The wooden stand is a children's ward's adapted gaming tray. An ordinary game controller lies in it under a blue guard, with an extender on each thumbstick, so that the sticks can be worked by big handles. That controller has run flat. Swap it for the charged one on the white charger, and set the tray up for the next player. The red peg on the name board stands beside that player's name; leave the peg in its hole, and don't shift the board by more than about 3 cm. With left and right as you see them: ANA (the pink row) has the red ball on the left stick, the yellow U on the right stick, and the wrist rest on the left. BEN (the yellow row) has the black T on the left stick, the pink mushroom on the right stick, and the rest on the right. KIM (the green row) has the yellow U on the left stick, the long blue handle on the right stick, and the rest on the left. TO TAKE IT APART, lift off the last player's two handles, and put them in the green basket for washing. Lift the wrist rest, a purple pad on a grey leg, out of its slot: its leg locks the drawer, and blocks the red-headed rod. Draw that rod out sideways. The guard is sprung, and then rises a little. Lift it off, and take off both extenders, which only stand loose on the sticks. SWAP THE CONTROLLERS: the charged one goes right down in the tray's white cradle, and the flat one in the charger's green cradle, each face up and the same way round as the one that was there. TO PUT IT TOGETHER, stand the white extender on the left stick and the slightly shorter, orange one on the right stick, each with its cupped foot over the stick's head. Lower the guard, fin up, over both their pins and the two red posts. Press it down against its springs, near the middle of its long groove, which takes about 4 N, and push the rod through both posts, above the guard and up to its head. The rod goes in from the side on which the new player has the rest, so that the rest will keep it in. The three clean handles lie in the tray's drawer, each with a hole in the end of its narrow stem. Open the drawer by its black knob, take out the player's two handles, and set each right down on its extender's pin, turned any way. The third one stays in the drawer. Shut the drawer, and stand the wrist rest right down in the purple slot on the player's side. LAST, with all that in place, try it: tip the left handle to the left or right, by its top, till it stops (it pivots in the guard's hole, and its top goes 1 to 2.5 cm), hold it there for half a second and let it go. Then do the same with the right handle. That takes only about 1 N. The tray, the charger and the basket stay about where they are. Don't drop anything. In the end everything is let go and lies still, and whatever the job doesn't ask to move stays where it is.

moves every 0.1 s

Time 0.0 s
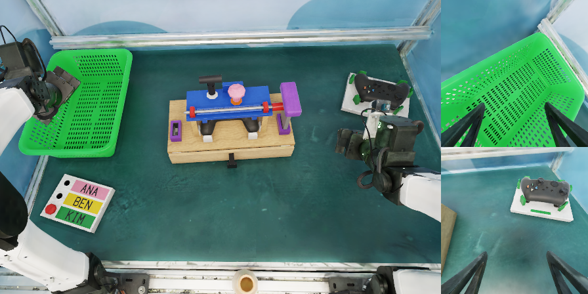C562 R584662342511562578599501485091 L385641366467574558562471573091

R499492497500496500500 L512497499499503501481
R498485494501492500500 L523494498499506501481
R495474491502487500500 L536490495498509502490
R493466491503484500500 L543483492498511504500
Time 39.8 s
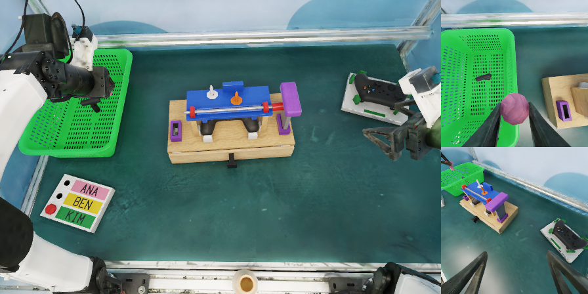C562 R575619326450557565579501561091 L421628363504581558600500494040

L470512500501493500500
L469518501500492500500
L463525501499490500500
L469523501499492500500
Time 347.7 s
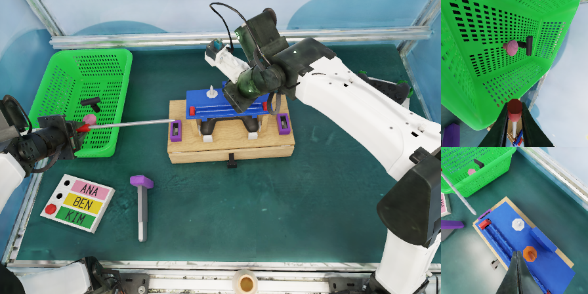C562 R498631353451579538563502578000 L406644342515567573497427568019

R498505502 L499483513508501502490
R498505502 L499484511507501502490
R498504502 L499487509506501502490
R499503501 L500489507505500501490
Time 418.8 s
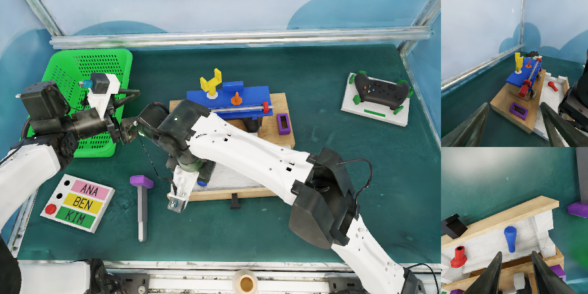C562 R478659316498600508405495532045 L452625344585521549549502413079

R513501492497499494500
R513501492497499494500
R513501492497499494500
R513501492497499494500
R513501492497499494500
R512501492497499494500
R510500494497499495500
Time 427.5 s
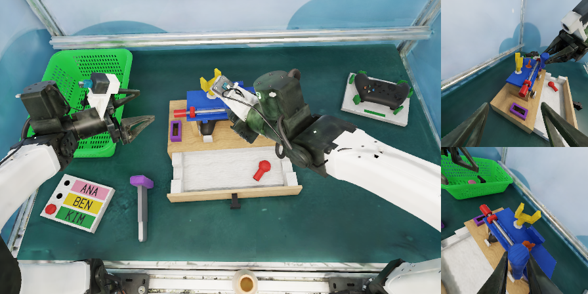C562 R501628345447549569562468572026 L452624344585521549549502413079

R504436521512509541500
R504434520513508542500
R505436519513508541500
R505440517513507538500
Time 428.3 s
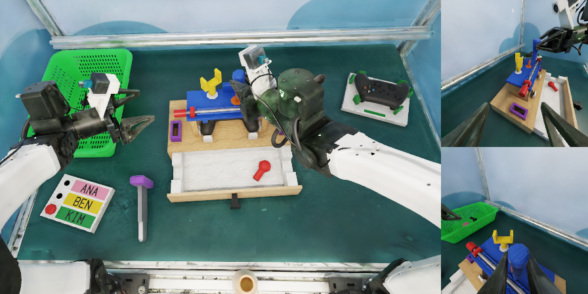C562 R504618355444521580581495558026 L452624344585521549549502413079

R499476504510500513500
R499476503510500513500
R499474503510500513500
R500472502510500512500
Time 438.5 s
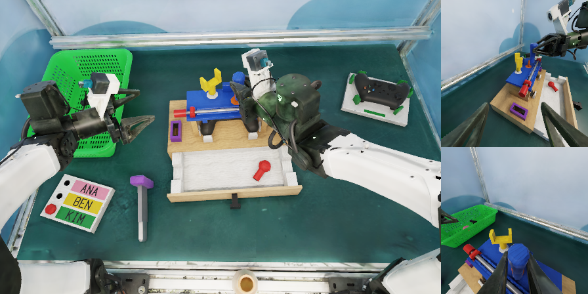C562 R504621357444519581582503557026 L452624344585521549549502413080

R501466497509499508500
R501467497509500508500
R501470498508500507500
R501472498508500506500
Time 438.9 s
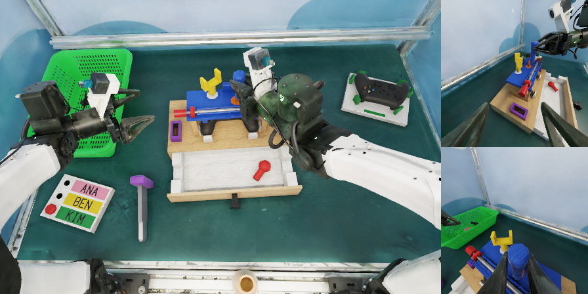C562 R504620356444518581582503557026 L452624344585521549549502413080

R501473498508500506500
R501473498508500506500
R500466499510500508500
R500458499513500510500
R499455500515500510500
R498454501517500510500
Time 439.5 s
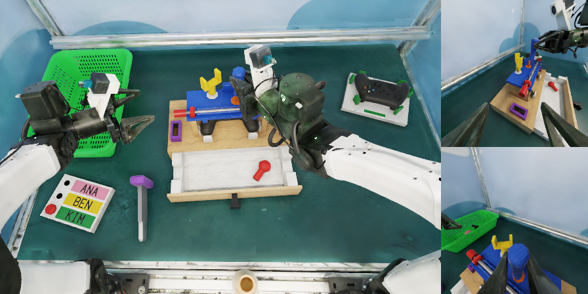C562 R504617357443513581582503557026 L452624344585521549549502413080

R499459500515500508500
R499465500512500507500
R499471499510500505500
R499473499509500505500
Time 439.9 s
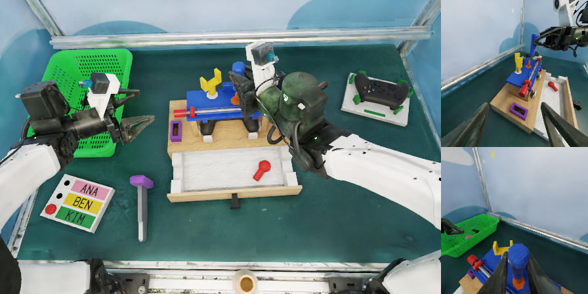C562 R503613357443508582582503557026 L452624344585521549549502413080

R499474499509500505500
R499474499509500505500
R499474499509500505500
R499475499508500504500
R499476499508499504500
R499476499508499504500
R499476499508500504500
R500476499508500504500
R500476499508500504500
R499476499508500504500
R500476499508500504500
R500476499508500504500
R500476499508500504500
R500476499508500504500
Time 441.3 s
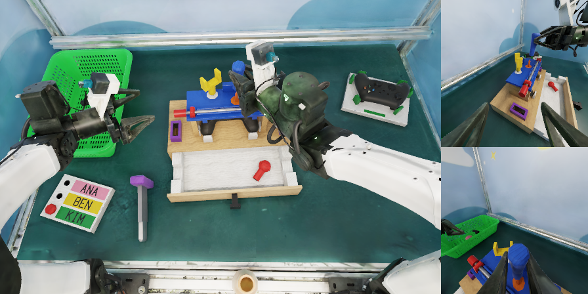C562 R503613357443507582582503557026 L452624344585521549549502413080

R500476499508500504500
R500477499507500504500
R500480499506500504500
R500484499505500503500
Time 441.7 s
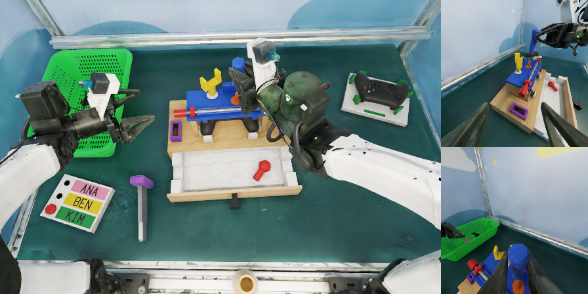C562 R503610357443503582582502557026 L452624344585521549549502413080

R500486499504500502500
R500488499503500502500
R500490499
R500490499
R500496499501500501500
R500502500500500499500
hold
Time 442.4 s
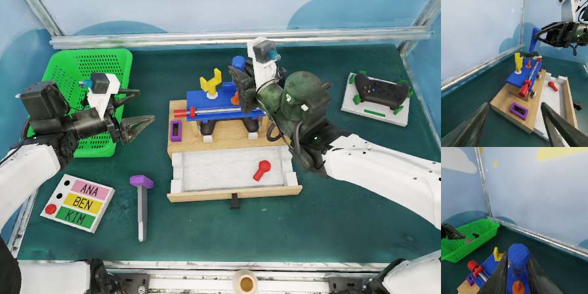C562 R503610357443502582582501557026 L452624344585521549549502413080

R500506500498500498500
R500510500497500498500
R500512501497500498500
R499513501497500498500
R499516501496500497500
R499519501495500496500
R499522501495500496500
R499523501494500495500
R499523501494500496500
R499522501495500496500
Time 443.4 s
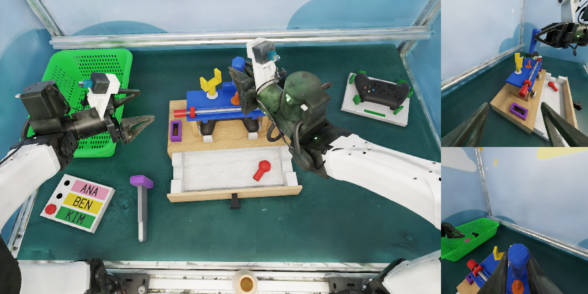C562 R503610357443502582582501557026 L452624344585521549549502413080

R499521501495500496500
R499521501495500496500
R499521501495500496500
R499521501495500497500
R499521501495500497500
R499521501495500497500
R500521501495500497500
R499521501495500497500
R499519501495500497500
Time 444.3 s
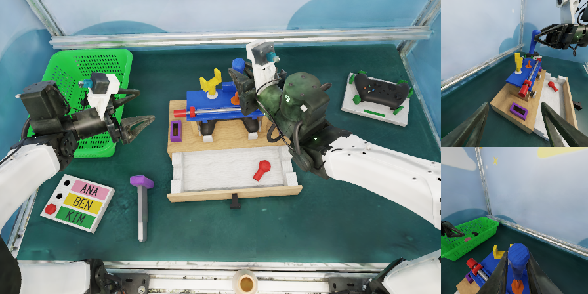C562 R503611357443503582582500557026 L452624344585521549549502413080

R499517501495500497500
R499517501496500497500
R499516501496500497500
R499515501496500498500
R499515501496500498500
R499515501496500498500
R499515501496500498500
R499515501496500497500
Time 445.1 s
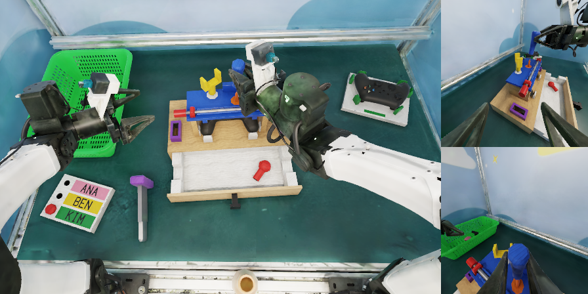C562 R503612357443505582582500557026 L452624344585521549549502413080

R500514501497500498500
R500511501497500498500
R500507500
R500505500
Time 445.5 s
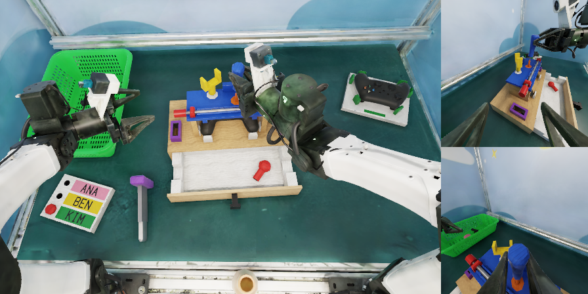C562 R503614357443507582582501557026 L452624344585521549549502413080

R500504500
R500503500
R500503500
R500503500
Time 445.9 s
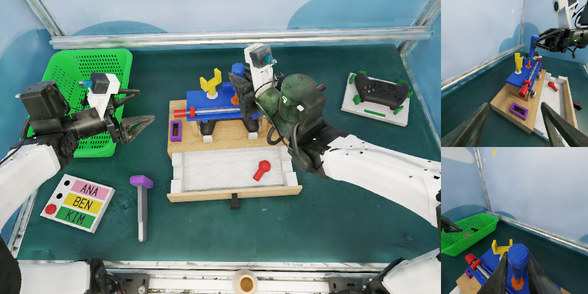C562 R503615357443508582582501557026 L452624344585521549549502413080

R500502500
R500502500
R499505501
R499508502499500499500
R499512502498500499500
R499512502
R499512502498500499500
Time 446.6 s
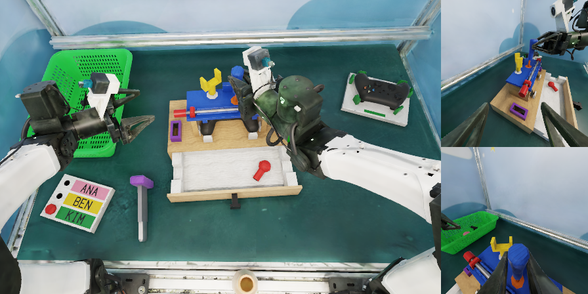C562 R503618358443510582582501557026 L452624344585521549549502413080

R499512502498500499500
R499512502498500499500
R499512502498500499500
R499511501
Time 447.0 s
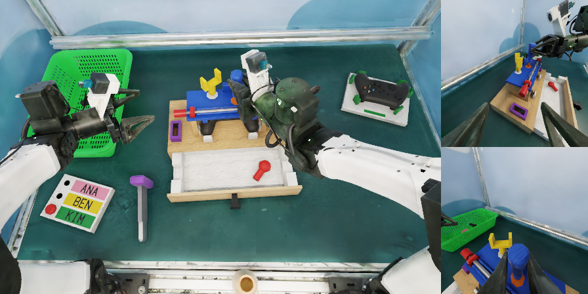C562 R503621358443513581582501557026 L452624344585521549549502413080

R500511501498500499500
R500510501
R499510501498500499500
R499509501
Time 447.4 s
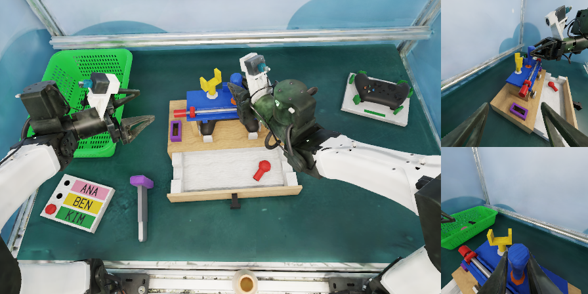C562 R502624359443515581582501557026 L452624344585521549549502413080

R500506501
R500503500
R500502500
R500502500
R500502500
R500502500
R500502500
R500502500
R500502500
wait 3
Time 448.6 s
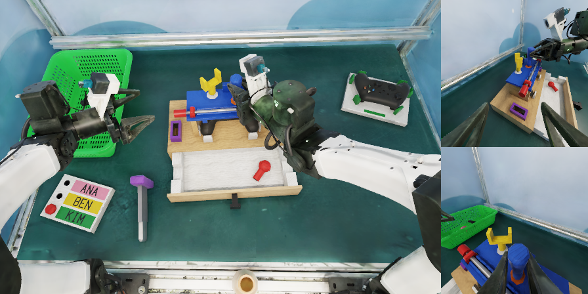C562 R502625359443516581582501557026 L452624344585521549549502413080

R500501500500500500525 L501503498496499500492
R500501500500500500525 L501505495492497500492
R500501500500500500516 L500508492485495501484
L498510491480492501487
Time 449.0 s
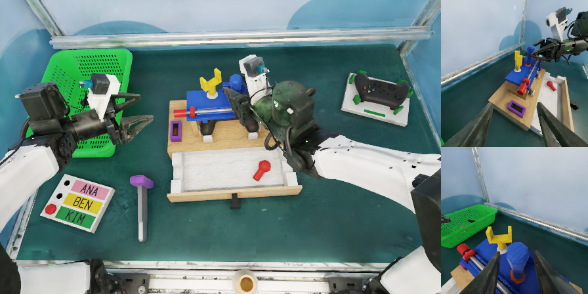C562 R502626359443516581582501557050 L451625343584525549551496414064

R506495493 L497513490475490502493
R511491485 L496514490473489502500
R517484473 L496515489472489502500
R521468466503499502500 L496516487471489502500
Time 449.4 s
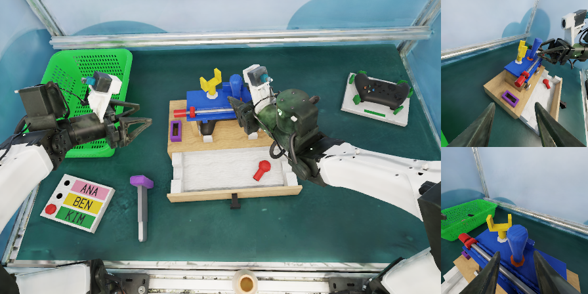C562 R506629353444520580582501557051 L450628340578538550559478423060

R515465474504499503500 L497513490478492502500
R510482474500500500494 L498511490480493502500
R505507470495500497494 L498510491482493502500
R507525463491500493488 L498509491482493503500
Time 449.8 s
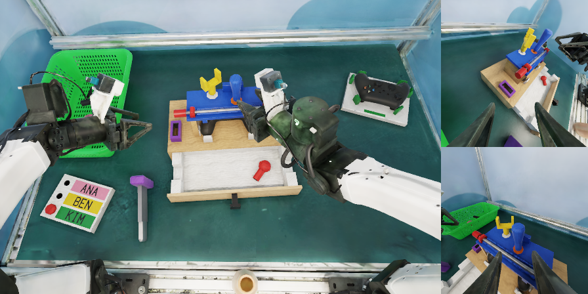C562 R509625345443520580582501558043 L449632338574548547565466432060

R505516470493500495488 L498506493486494502500
R505511473494502496488 L498506493486494503500
R506512472494503496488 L498507492485494504500
R506520465493502495488 L498507491483494504500
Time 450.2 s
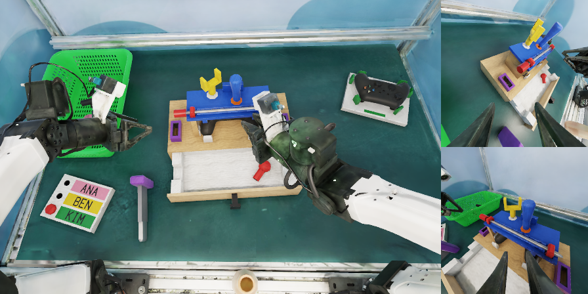C562 R510633335444530577581501558025 L449633336570556544569460440060

R506515473494502496488 L498506493486495504500
R507515474494503495488 L497509492485494504500
R507516473494503495490 L497512491484494505500
R508521466492503494493 L497513490482494506500
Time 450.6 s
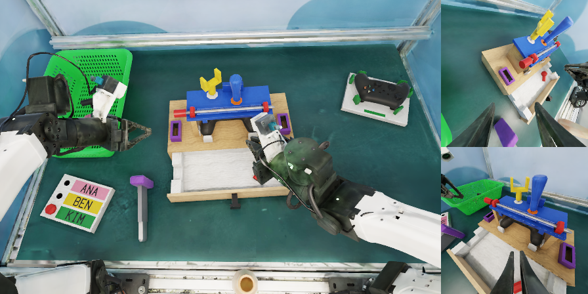C562 R510640325446539575581501558006 L448634334566563540574456448060

R508516474494503495495 L497511492485495505500
R509516475494503495500 L497512491484494506500
R509519473493504495500 L497514490483494506500
R509524466492503494500 L497514490481494507500
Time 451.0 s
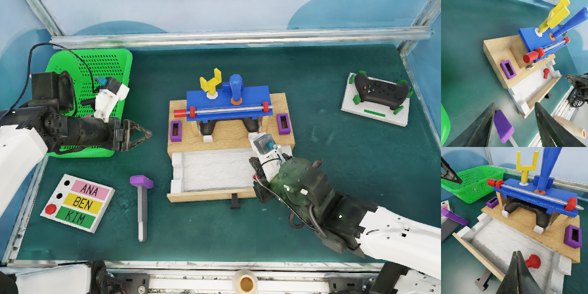C562 R511647316448547571581502558000 L448635332561571536578455457060

R508517474494503495500 L496513492484495506500
R510518475494504495500 L496513490484494506500
R510519474493504494500 L496514488483494507500
R510524467492504493500 L496513488481493507500
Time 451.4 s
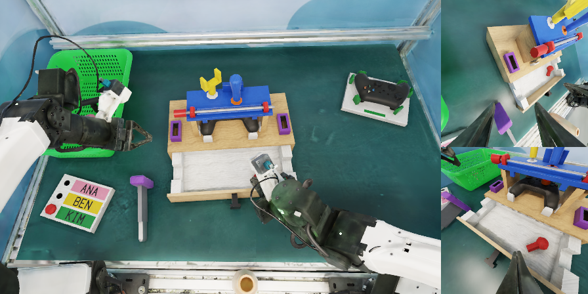C562 R512654306451555567581502558000 L447637331555578529582455466060

R510519476494504494500 L496511490484495506500
R511523480494504495500 L495513488482494508500
R512528482495505495500 L495515485480493510500
R509526483496504495500 L496514486481494509500
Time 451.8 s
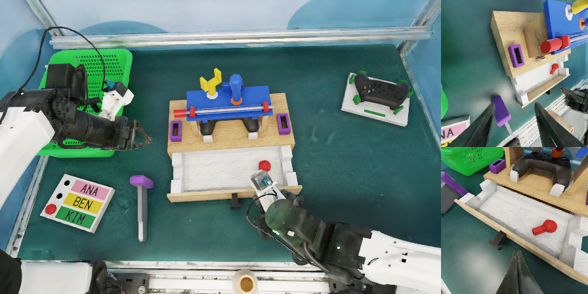C562 R513662298454563563582502557000 L447639329549585521587456476060

R507529496497503496500 L494516484479493512500
R504527511500504499500 L492517481477492514500
R501519523502503501500 L491518479476492518500
R496507530503502503500 L490518477475492520500
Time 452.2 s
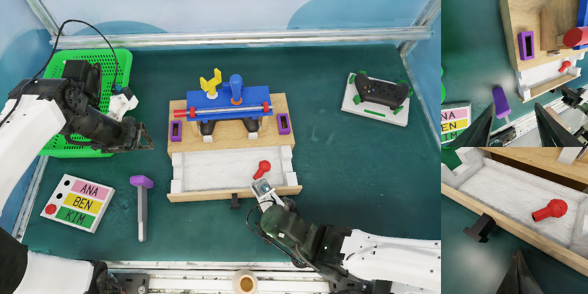C562 R517674300462568562585499553000 L446643326537592509593464487060

R489492535504499505500 L488518476474492521500
R486487536504497505500 L487518475474492522500
R483485537504496505500 L486518474474492522500
R483483539505497504500 L486516472474492522500
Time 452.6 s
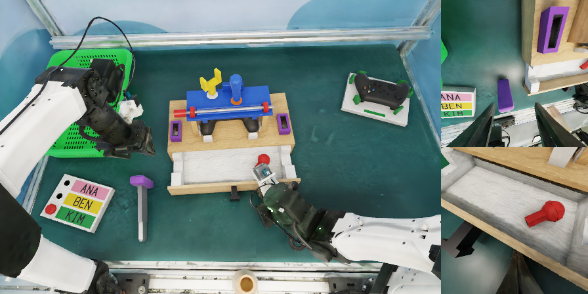C562 R518676309462569562585501552000 L445647324520598494598480497060

R483483539505497504500 L487512474477493520500
R484483539505496504500 L488509476480494518500
R484483540505496504500 L489505479485495514500
R484483539506496504500 L490503482488497510500
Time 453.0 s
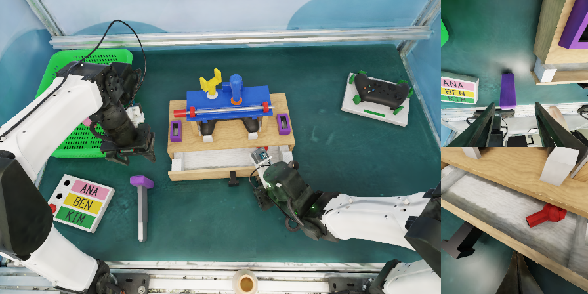C562 R517676319461569561585502552000 L444650321509598483600492504060

R485483531506497504500 L491502484490498507500
R486483527506497503500 L492501486491499506500
R487483525506497503500 L493501487492499506500
R488483525506498503500 L493502487492500506500
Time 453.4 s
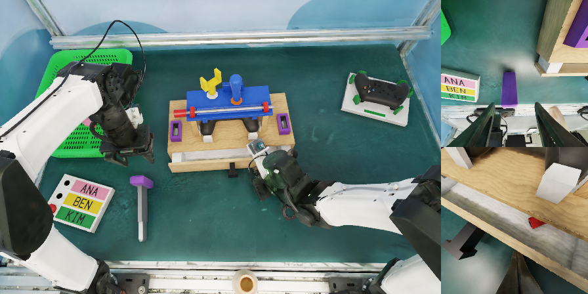C562 R516676325460569561585502553000 L444650320508598482600493505060

R489483524505498503500 L493502487492500505500
R489483522505498503500 L494502487492500505500
R489483521505498503500 L494502487492500505500
R490484520505499503500 L494502487492500505500
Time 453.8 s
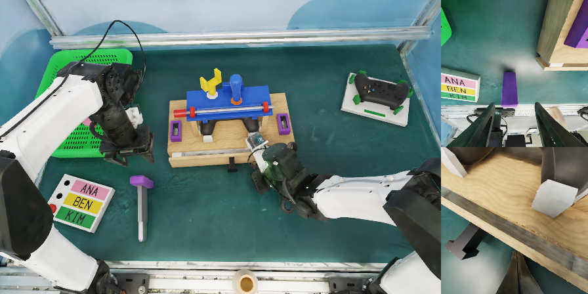C562 R515676328459568561584502554000 L444650320507598482600494505060

R491484520505499503500 L494502487492500505500
R491484521505499502500 L494502487492500505500
R491484519505499502500 L495501489492500504500
R492484516505499502500 L497500491494500503500
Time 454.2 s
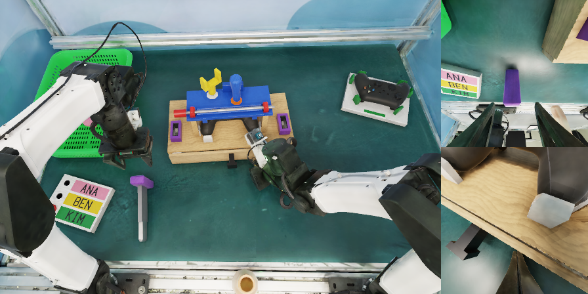C562 R515675331459568561584502554000 L443650319504597478600497506060

R493485513505499502500 L498499495497500502500
R493485512505499502500 L499499496
R493485512505499502500 L499499497
R493485512505499502500 L499499497
R493486512505499502500 L499499497
R493485512505500502500 L499499497
R493485512504500503500 L499499497
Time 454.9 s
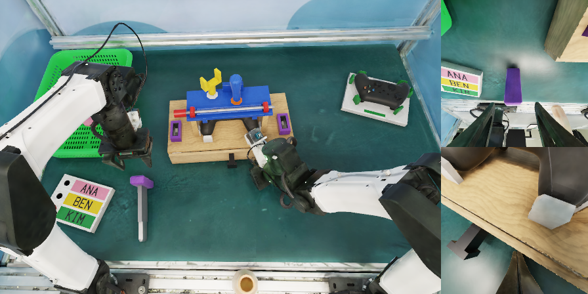C562 R515675331459568561584502554000 L442650318503597476600498506060

R493485512504500503500 L499499497
R493485512505500502500 L500499498
R493486512505500502500
R493485512505500502500
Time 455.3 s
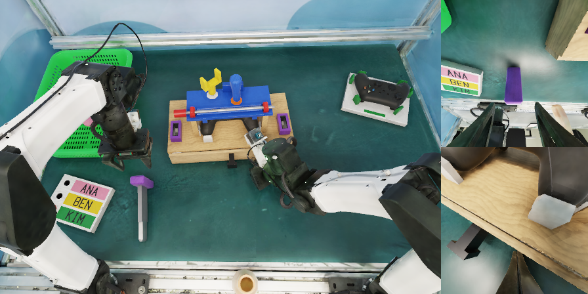C562 R515675331459568561584502554000 L442650317503597476600499506060

R493485512505500502500
R493485512505500502500
R493485512505500502500
R493485512505500502500
R493485512505500502500
R494483503505499503500 L498507498
R495480493505499503500 L496515497
R495476484507498505500 L497524494
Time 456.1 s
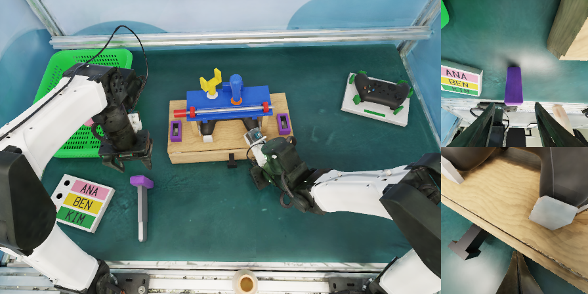C562 R514674331458567561584502555000 L442652316502597474600499506060

R497473476509498507500 L499530492
R495477471511495509500 L501529495
R493486471511493510500 L501526499504500499500
R490487475513492512500 L502522501504500499500
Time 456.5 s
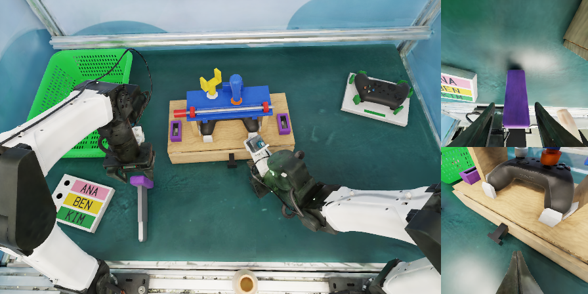C562 R511667324450556566580502560000 L441660313502596472600500506060

R488483479514492513500 L502519501504500499500
R489482484513493511500 L502515501504500499500
R489484486512493510500 L501511501503500499500
R492489486509493508500 L501507502
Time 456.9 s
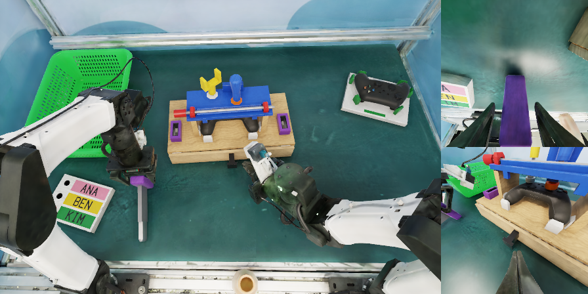C562 R507661322441540570577502564000 L442664313502597474600499505060

R494496484507493506500 L501504501
R495497484506494505500 L500504500
R495499485505494504500 L500504499
R495499484504494504500 L500504499
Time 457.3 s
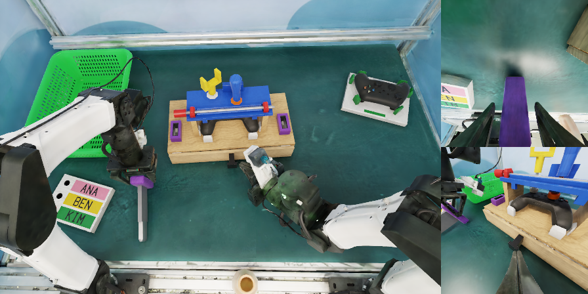C562 R505659321436531571575501567000 L442664313502597475600499505060

R496499484504494503500 L500504499
R496500483504494503500 L500504499
R498503485502495502500 L500504499
R500505487501496500500 L500503499
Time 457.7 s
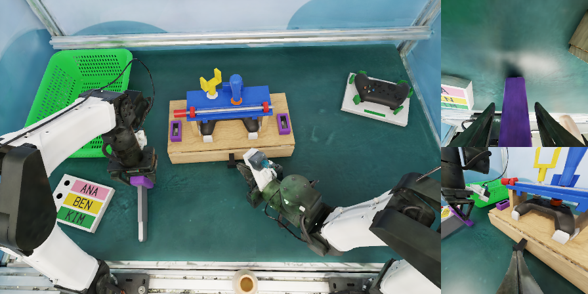C562 R504657320433525570573501569000 L442665313502597475600499505060

R501506488500497499500
R502507488499497499500
R502509488498497498500
R503511489498497498500
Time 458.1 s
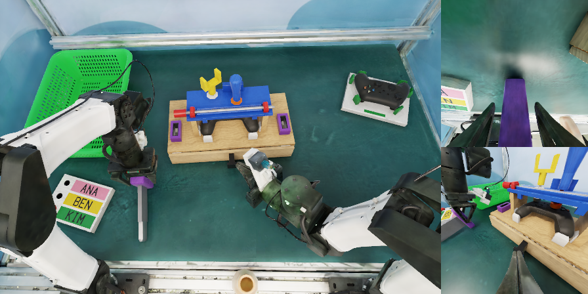C562 R503656319433523570572501569000 L442665313502597475600499505060

R503511489497497498500
R503511489497497498500
R503512489497497497500
R504512489497498497500
R504512489497498497500
R504512489497498497500
R504512489497498497500
